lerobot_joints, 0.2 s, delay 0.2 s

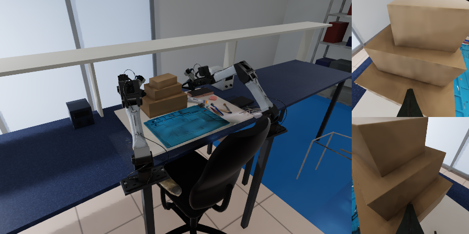R joints 17 135 101 11 -37 -13, 579 -115 139, 53 79 -31, 83 -56 -2, 0. L joints -9 137 114 -17 50 32, 570 174 144, 35 -84 -42, -92 -40 2, 0. Camera -668 604 745, 76 -41 -51, -47 -88 0
{"right_j1.pos": 17.3, "right_j2.pos": 135.5, "right_j3.pos": 101.3, "right_j4.pos": 11.5, "right_j5.pos": -36.8, "right_j6.pos": -13.1, "right_grip.pos": 0, "left_j1.pos": -9.4, "left_j2.pos": 137.1, "left_j3.pos": 113.8, "left_j4.pos": -17.4, "left_j5.pos": 50.2, "left_j6.pos": 32.1, "left_grip.pos": 0}

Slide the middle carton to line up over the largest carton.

{"right_j1.pos": 13.7, "right_j2.pos": 126.3, "right_j3.pos": 89.9, "right_j4.pos": 12.5, "right_j5.pos": -39.8, "right_j6.pos": -14.9, "right_grip.pos": 64, "left_j1.pos": -5.9, "left_j2.pos": 127.8, "left_j3.pos": 102.5, "left_j4.pos": -18.4, "left_j5.pos": 52.7, "left_j6.pos": 35.9, "left_grip.pos": 68}
